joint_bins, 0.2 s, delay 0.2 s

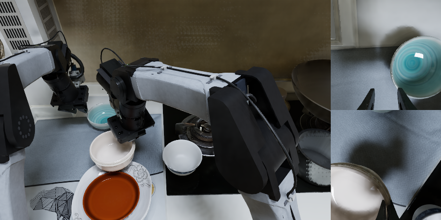R joints 42 120 105 -58 2 11, 355 85 104, 24 17 -96, 52 -85 -2, 4. L joints 6 127 110 -56 4 5, 501 268 85, 30 -5 -95, 0 -100 5, 34. Camera -64 -11 569, 75 0 -66, -2 -100 -2

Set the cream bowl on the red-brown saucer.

139 115 107 135 132 137 0 128 128 128 129 128 127 95
